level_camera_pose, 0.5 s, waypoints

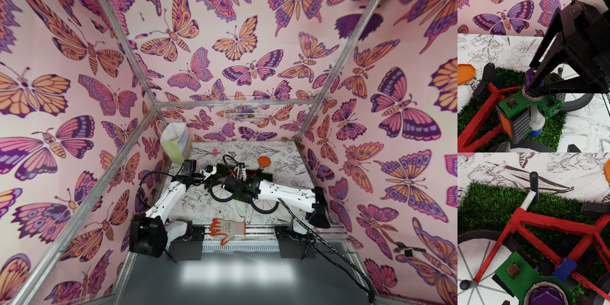R 53 669 349, -1 71 71, 100 1 0, 43. L -58 648 344, 97 24 7, 7 0 -100, 39. Camera 883, -1 77 64, 100 2 0
R513667337499571571600501500043 L485662336597524507507500400039

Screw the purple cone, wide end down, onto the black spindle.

R514667337500570571600500500039
